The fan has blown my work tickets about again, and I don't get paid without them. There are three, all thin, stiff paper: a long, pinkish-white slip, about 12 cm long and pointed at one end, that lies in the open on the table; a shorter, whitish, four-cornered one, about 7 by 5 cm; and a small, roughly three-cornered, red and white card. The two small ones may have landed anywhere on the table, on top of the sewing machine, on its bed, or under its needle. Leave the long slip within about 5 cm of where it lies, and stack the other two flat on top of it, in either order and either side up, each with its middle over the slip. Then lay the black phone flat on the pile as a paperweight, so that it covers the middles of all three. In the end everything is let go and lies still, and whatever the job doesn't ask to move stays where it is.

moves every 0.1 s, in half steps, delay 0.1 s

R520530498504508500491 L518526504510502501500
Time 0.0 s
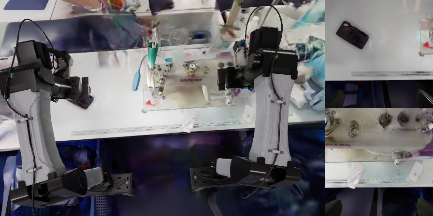C563 R563632347497589545600500506092 L426631339497589546600500506092

R541560496506514501491 L538552506518504500500
R564598489508522501500 L566586503528508499500
R576616484512526499500 L582602501536508500500
R581628478512528499500 L591616497538506498500
R581632478512528501500 L587624497537504496500
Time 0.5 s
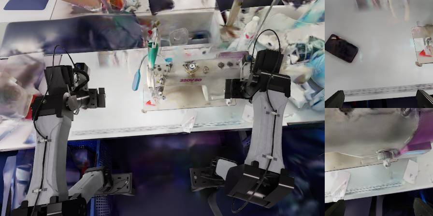C563 R576650347506586551600499490084 L437646343501577564600501498092

R579634480512528501500 L583628499535500496500
R579636480512526501500 L579630498533500495500
R575632480512526501500 L570626499523496496500
R571628479510526501500 L562624499514492497500
R558620486506522503500 L556616504506490499500
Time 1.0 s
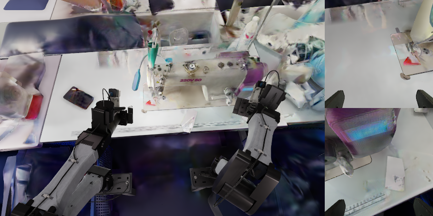C563 R596678344522579557594498467084 L458672345510556582599500488092

R549610489504518504500 L550614501498488502500
R534584502504512504500 L539600512494488501500
R521564510501506506500 L534584522496488502500
R505536509501502506500 L523560527498488502500
R500518504501502506500 L519542530498492502500
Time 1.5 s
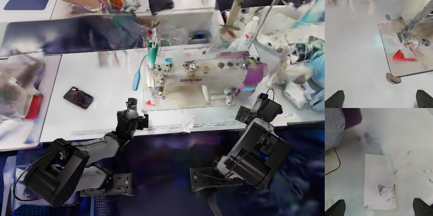C563 R606696344529577557591498458084 L470694349509556582599500489092

R498504502 L513508530504494498500
L511488525508496497500
L506482515506496497500
L507484513506496497500
L507484513506496497500
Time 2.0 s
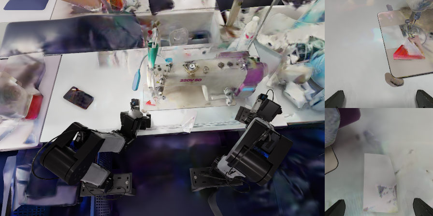C563 R606697345528577557590499457084 L471699351506558581600501491092

L507486513506498497500
L507488509
L506494505
L504498502
hold
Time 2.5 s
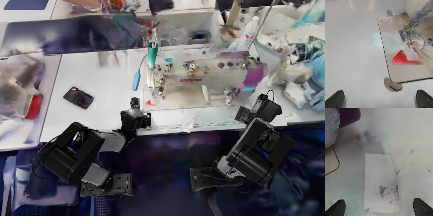C563 R605698345527577557590500457084 L472697352506556583600500492092

hold
hold
hold
R509514511498500498495 L503502510
R518528522498500498495 L504504521
R512538515496500498495 L505506527
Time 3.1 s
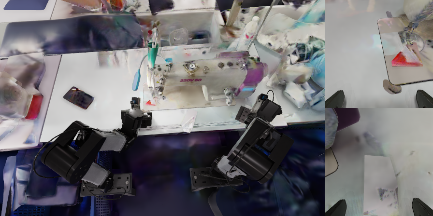C563 R606699346527577558590500457081 L472697354506555583600500493092

R507532509498500498495 L503508528
R504522502500502496495 L503508530
R497530494496502498495 L499508530
R493526491494502499495 L499508530
R491526487492500501495 L501508530
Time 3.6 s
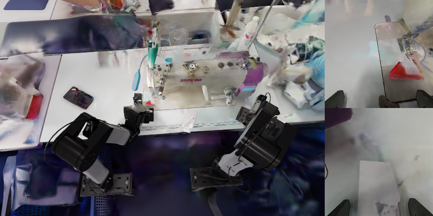C563 R608703349529574560590500457072 L474698360506555583600500494092

R492526483490502503495 L499508528
R492526483488502503495 L499506528
R492526483488502503495 L497506528
R492526483488502503495 L497506528
R492526481488502503495 L497508526
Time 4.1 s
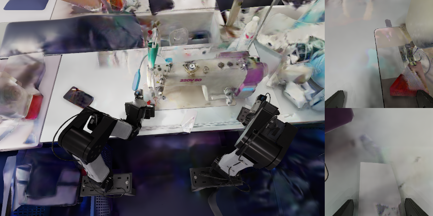C563 R608703349529574561590501457063 L475699365505555583600500494092

R494524481488502503495 L497508524
R494524481488502503495 L496514516
R494524483490502501495 L495520510
R494524483490502501495 L494524501
R492526481488502503495 L492526497496502504500
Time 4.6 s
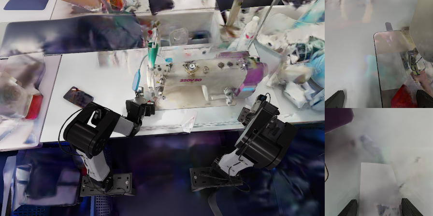C563 R608703349529574561590501457055 L475701369505554584600500494092

R492526481488502503495 L490526495
R492526481488502503495 L491528493
R494524481488502503495 L491524493
R492524481488502503495 L489522491494504503500
R495508485490502503509 L489522489492504503500
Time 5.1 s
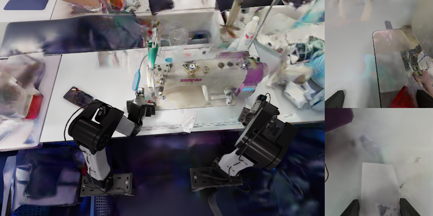C563 R608703349529573562590501457051 L476703370506553585600499494092

R499492490490502503500 L489522489492504503500
R501472490492502501500 L487520489494504503500
R503454492 L487520489494502503500
R504434498 L489520487494502503500
R509418507507500493500 L489520487494502503500
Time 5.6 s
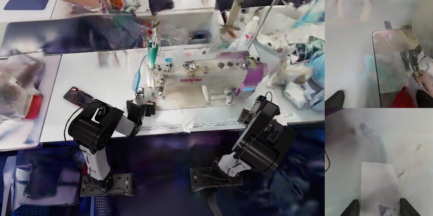C563 R605703345525580554590502456051 L476703370507553584600499493092

R518420520511498489500 L489520487494500503500
R525428531516498486500 L491520487494500503500
R521444528513498487500 L491518487494500503500
R520452524513498489500 L491518489494498503500
R520452524513498489500 L493516491494498503500
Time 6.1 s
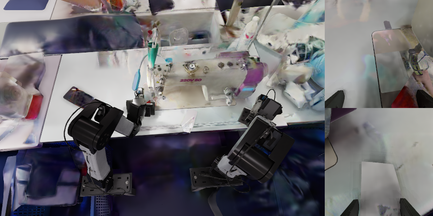C563 R605699344524581553590502456051 L476703370508553585600499492092

R520452524513498489500 L493514491494498501500
R516458520511498491500 L495510493
R511474511507500493500 L495510493
R506490505 L495510493
L495510493
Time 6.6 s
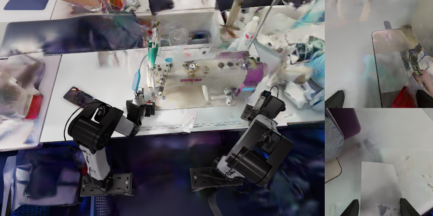C563 R607694346527578557590501456051 L476703370508553585600499492092

L495510493
L495510493
L495510493
L495510493
L495510493
L495510493
R477480490500488500500 L495514491
R456460479500476500500 L493518489
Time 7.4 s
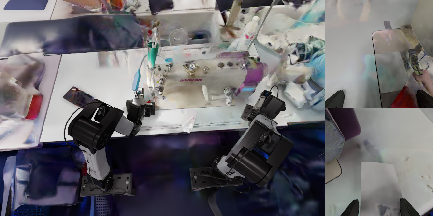C563 R607693346527577557590500457051 L476703370508553585600499492092

R421446472500464500500 L493518489
R392446475502456500500 L493518489
R377470485504460500500 L493518487
R372498493502466502500 L492518483
R371536486495476510500 L490518479
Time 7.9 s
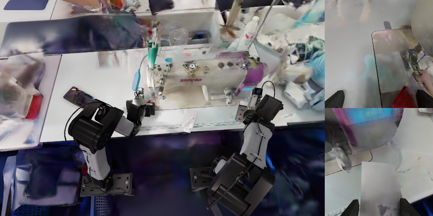C563 R591680343518574564597497477051 L476703370508552585600499491092

R375554481489486511500 L490520477494498503500
R368558478489494509500 L489518475494498503500
R360560477489498507500 L489518473494498501500
R360560477489504507500 L489518473494498501500
R367560482491510505500 L489518471492498501500
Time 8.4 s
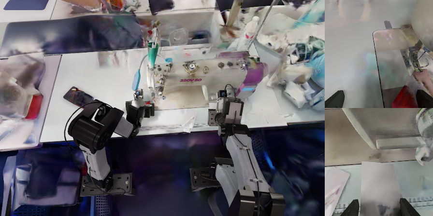C563 R558685343500575567600499501051 L475703369508551585600499491092

R387556484492516501500 L489518471492498503500
R408560480490518499500 L491518471492498501500
R451560489494522497500 L491518471492498501500
R478554502500520500500 L491518469492498501500
R502552502498518498500 L491518469492498501500
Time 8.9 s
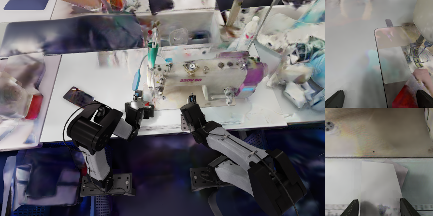C563 R532693342496576565600500506051 L474703367508551585600499491092

R515558490492512495500 L493518469492498501500
R518550482491508493500 L493518469492498501500
R518538480493506493500 L493518469492498501500
R516530480492506495500 L493518467492498501500
R516528480492506495500 L493518467492498501500
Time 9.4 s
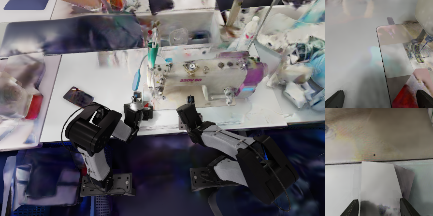C563 R531698344498575566600501502051 L473703365507551585600499492092

R514526481492504495500 L493518469494498501500
R514526481492504495500 L495518469492498501500
R512522485494504495500 L495518467492500501500
R507514489 L495518467492500501500
R505506494 L495518467492500501500
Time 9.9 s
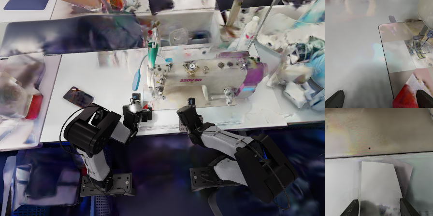C563 R532700342501577564600500500051 L472703363507551586600499492092

L497518468492500501500
L498518466492500501500
L500518466492500501500
L500518466492500501500
L500518466492500501500
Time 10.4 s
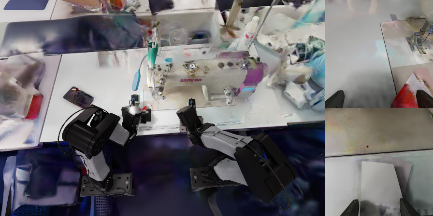C563 R533701342501577564600499499051 L471703361506551586600499493092

L502518466492502501500
L502518466492502501500
L502518466492502501500
L502518466492502501500
L502518466492502501500
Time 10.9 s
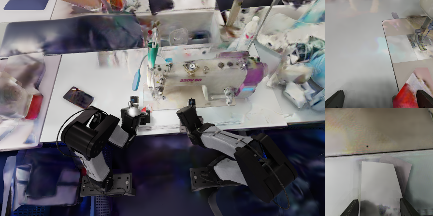C563 R533701342501577564600499499051 L470703359506551586600499494092

L502518464492502501500
L502518464492502501500
L504518464492502501500
L504516466492504501500
L504516464492504501500
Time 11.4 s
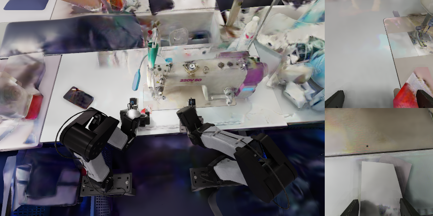C563 R533701342501577564600499499051 L469703357505551586600499494092

L505504470492504501500
L508490479492504501500
L512476485494504501500
L517464494
L535456494496508500500
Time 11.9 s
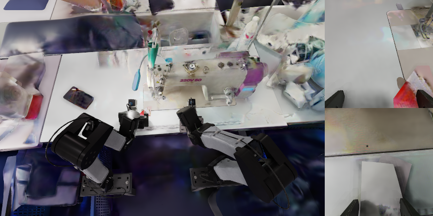C563 R533701342501577564600499499051 L467703353503557582600500496092

L551452489490510499500
L568450485486510497500
L580450484485510492500
L582450486487508489500
L583448491491508487500
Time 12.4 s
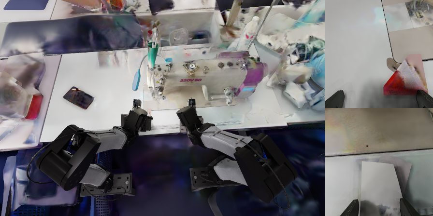C563 R533701342501577564600499499051 L471702346500572569600507493092

L570448503500506484500
L559448514510506481500
L550450519514506481500
L548450521514506483500
L546450521514506483500
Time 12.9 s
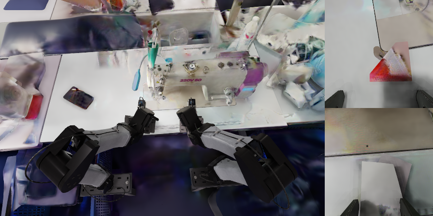C563 R533701342501577564600499499051 L475702343499578562599508492092

L544450523514504483500
L538450524514504485500
L526454523513500487500
L514470516511500491500
L507486509504498496500
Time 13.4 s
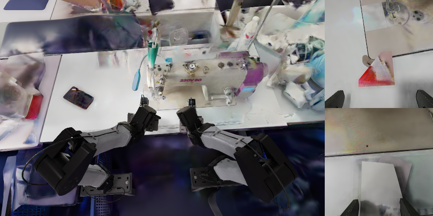C563 R533701342501577564600499499051 L480698344506576565599502489092

L502494504
L502496504
hold
hold
hold
R500486498500500500540 L489520507492496503495
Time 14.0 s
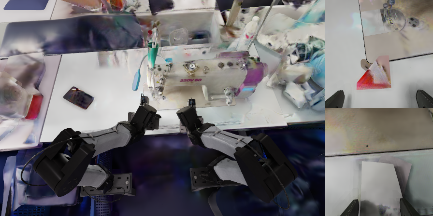C563 R533701342501577564600499499051 L481696345507574566599500490092

R498472496500500500540 L481540512483492504495
R494454499504500502520 L479552510483492504495
R489438511510500505500 L478556502486494503495
R492426515511502507500 L485550494490498499495
R501424514511502507500 L483550490494498499495
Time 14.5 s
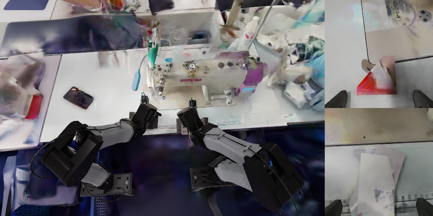C563 R535698337503580560600496500092 L480701347504578563600501492084

R543428513509502507500 L480548484492498503495
R581432511507502507500 L476544479489498505495
R612436504506498505500 L480532484490498503495
R617438498504488504500 L480530484492498503495
R615438498504478502500 L480530484492498503495
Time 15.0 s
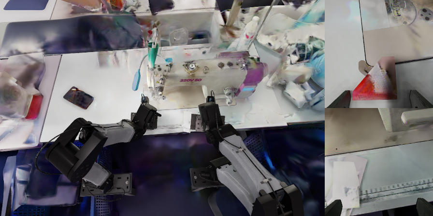C563 R553688336508580560599498489092 L481703348505577563600500492075

R610432504508470503500 L479530486492498503495
R602432507510466501500 L482528484492498503495
R596434508510464501500 L484528484491500505495
R581440513512464499500 L486526482489500505495
R575442516514466497500 L488526483490500503495
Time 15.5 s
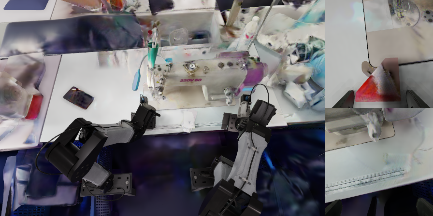C563 R582680331507583556599501486092 L479703348504576564600500493066

R559448516515472495500 L490526483490502503495
R550452517515478494500 L492526481490502503495
R530460517515482494500 L494526481490502503495
R514470516513486495500 L494526481490502503495
R505476515510490497500 L496526479490502503495
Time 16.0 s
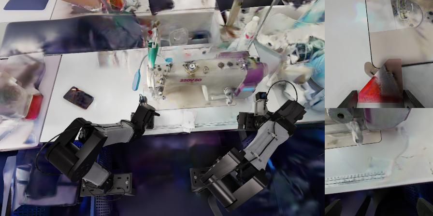C563 R593675331501582557600501496092 L479703348504576565600500494058

R505476515510494499500 L496526479490504503495
R507476513508496499500 L498512482490504503495
R507476513508496499500 L500498482490504503495
R505482511508498501500 L504482480490504503509
R501490506 L506468479494504501500
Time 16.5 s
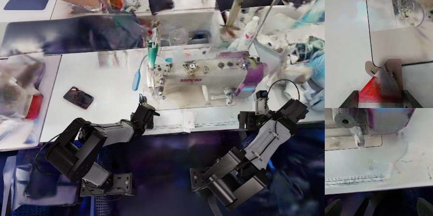C563 R593673332500580560600500499092 L478703347503578563600500495055

R502496502 L511454475
L517442474504502496500
L525432476509504495500
L526424485515502492500
L524432503517500492500
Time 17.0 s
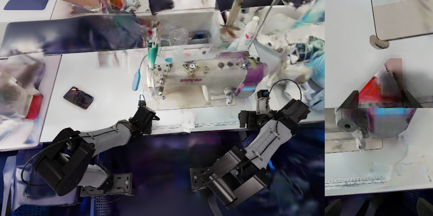C563 R593672333499579561600501499092 L477701338501584554600504492056

L521444514519498492500
L516454520517498494500
L514456520517498496500
L514456520517498496500
L516454520517498496500
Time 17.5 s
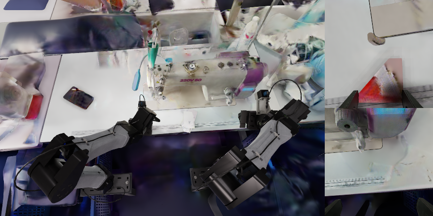C563 R593672333499579561600501499092 L477698336502584555600502493056

L514460520515498495500
L510470517512498497500
L507482511508500499500
L505490507
L505492507
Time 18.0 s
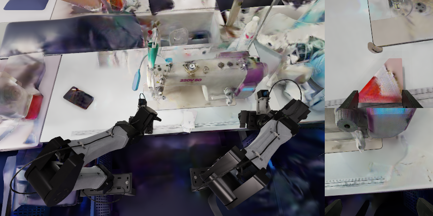C563 R593672333499579561600501499092 L479694338502580560600502494056

L504494504
L502498502
hold
hold
hold
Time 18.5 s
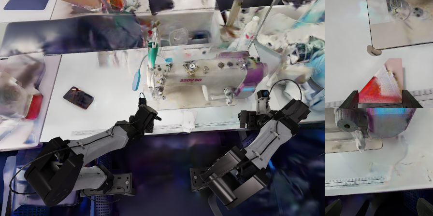C563 R593672333499579561600501499092 L479693339503579561600501494056

hold
L526502497
L551504497
L593506498
L613514496496496502500
L627516495496494502500
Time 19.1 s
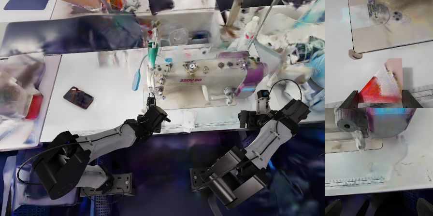C563 R593672333499579561600501499092 L491692339507579561599501489056

L631514498498492502500
L627516497500490502500
L621516497500490502500
L603518499500490502500
L588520501500492500500
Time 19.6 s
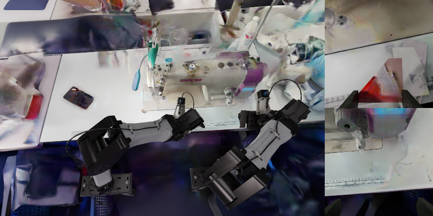C563 R593672333499579561600501499092 L521692338508579560599501486056

L550538505500492502500
L519556506500492504500
L497562506497494508500
L494556503497494506500
L492542503497496506500
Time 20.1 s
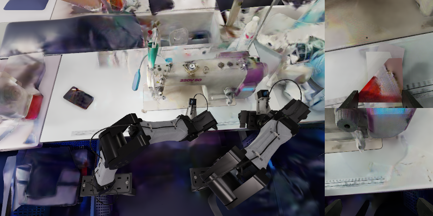C563 R593672333499579561600501499092 L532696339508579561599499488056

L488536501497496506500
L486534499497496508500
L484534498497496510500
L484534498497496510500
L484534498497496508500
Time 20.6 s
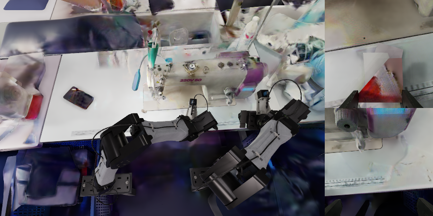C563 R593672333500579561600501499092 L533697340508579561599499488056

L486526499497496506500
L488516499
L490510499
L490510499
L492508499
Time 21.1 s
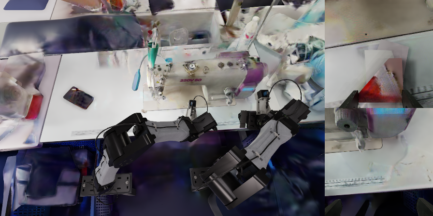C563 R593672333500579561600501499092 L532700339506579561599500490056

L494506499
L496502500
hold
hold
hold
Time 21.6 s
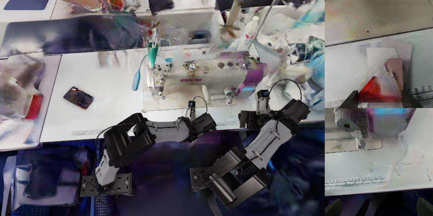C563 R593672333500579561600501499092 L531701339505579560599501490056

hold
L500484496500500500536
L501468494500500500536
L503452494500500498518
L512432497503500494500
L506416501505498488500
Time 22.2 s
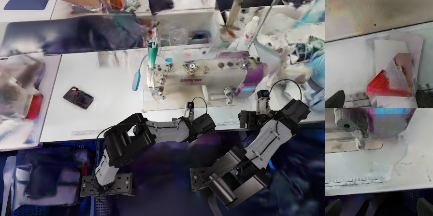C563 R593672333500579561600501499092 L527702337500582558599508490091

L496406500508496485500
L448416501510490483500
L396436499507486487500
L355458499505480490500
L345464504505478490500
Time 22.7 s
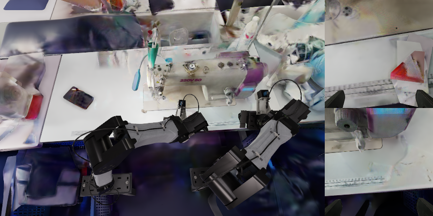C563 R593672333500579561600501499092 L515693335498581559600506495091

L345464502507478491500
L347466500507480493500
L353470503505482494500
L359474503503484494500
L368480508501486494500
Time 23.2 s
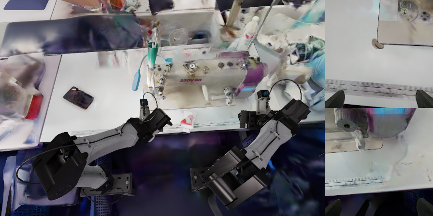C563 R593672333500579561600501499092 L478689335488579559599504516091

L376486511498488496500
L375492521494486495500
L372494531495482493500
L370496547493478491500
L373498557491478491500
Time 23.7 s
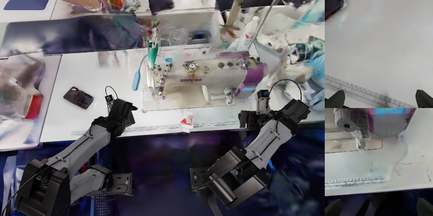C563 R593672333500579561600501499092 L446688339474581553592503540091

L379500578489474489500
L385492601493470487500
L385488615497466486500
L383490616499460486500
L384492610500458484500
